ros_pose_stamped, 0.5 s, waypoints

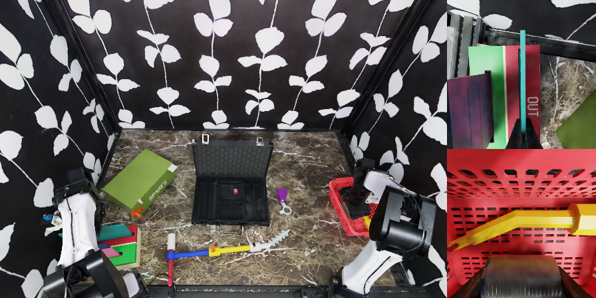R 300 -446 35, 3 -17 -98, -99 -12 -1, 65. L 168 465 144, -6 34 -94, 99 17 0, 4. Camera -114 51 893, 64 -1 -77, 0 -100 1
right_pose: {position: {x: 0.3002, y: -0.4461, z: 0.0354}, orientation: {x: 0.746, y: -0.660, z: 0.070, w: 0.054}}
right_gripper: {position: 0.0648}
left_pose: {position: {x: 0.1682, y: 0.4649, z: 0.1435}, orientation: {x: -0.634, y: -0.753, z: -0.113, w: 0.135}}
left_gripper: {position: 0.0035}

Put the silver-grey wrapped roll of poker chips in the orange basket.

right_pose: {position: {x: 0.3001, y: -0.4460, z: 0.0353}, orientation: {x: 0.746, y: -0.660, z: 0.070, w: 0.054}}
right_gripper: {position: 0.0238}
left_pose: {position: {x: 0.1680, y: 0.4638, z: 0.1522}, orientation: {x: -0.634, y: -0.753, z: -0.114, w: 0.135}}
left_gripper: {position: 0.0217}
